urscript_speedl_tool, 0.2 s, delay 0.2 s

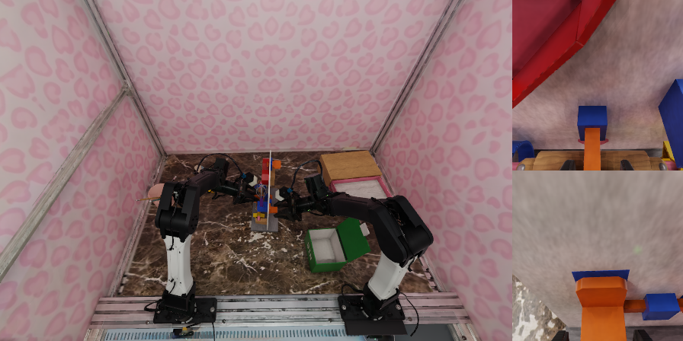R 70 767 431, -88 47 4, 7 5 100, 43. L -12 766 497, 91 41 -8, -7 -3 -100, 30. Camera 873, -1 77 64, 100 2 0

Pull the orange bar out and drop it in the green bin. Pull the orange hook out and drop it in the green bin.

speedl(in_tool([0.000, 0.000, 0.000, 0.00, 0.01, 0.01]), a=5) # right
rq_move(137) # right
speedl(in_tool([0.000, 0.000, 0.000, 0.00, 0.00, 0.00]), a=5) # left
rq_move(170) # left
